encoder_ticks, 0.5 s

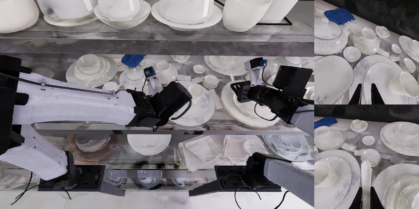R joints -11 57 28 -5 -25 -12, 317 -300 150, 82 27 -51, 28 -96 -6, 13. L joints -66 95 57 -8 -51 -63, 283 -3 152, 89 -8 -45, 9 -93 36, 16. Camera -77 21 566, 58 -1 -81, 0 -100 1
1920,2700,2364,1994,1762,1906,13,1299,3133,2699,1961,1469,1335,16

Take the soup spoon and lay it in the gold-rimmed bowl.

1769,2793,2453,2026,1635,1833,6,1335,3385,3016,1638,1408,1313,16
